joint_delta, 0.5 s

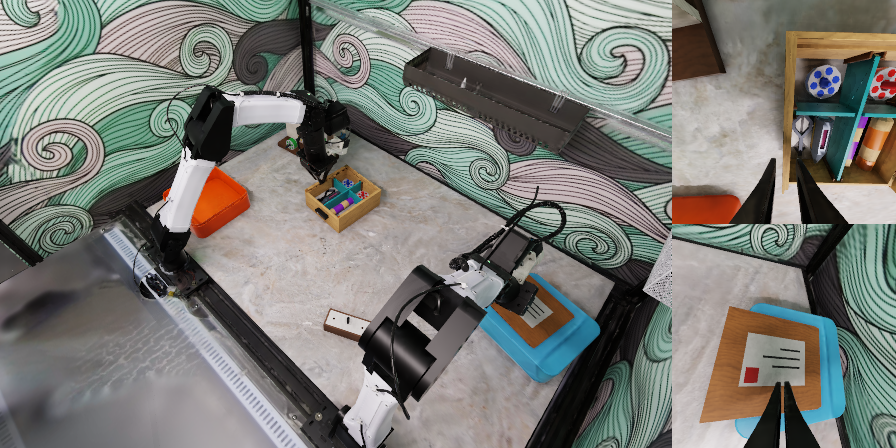R joints -1 103 65 -13 21 -7, 452 -380 112, 58 -39 -71, -16 -92 37, 5. L joints -10 127 107 -66 -1 -7, 440 221 79, 8 0 -100, -6 -100 0, 23. Camera -96 -360 821, 46 44 -77, 69 -72 0

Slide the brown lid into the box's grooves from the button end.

R603619570554772409508 L501501568438503501501
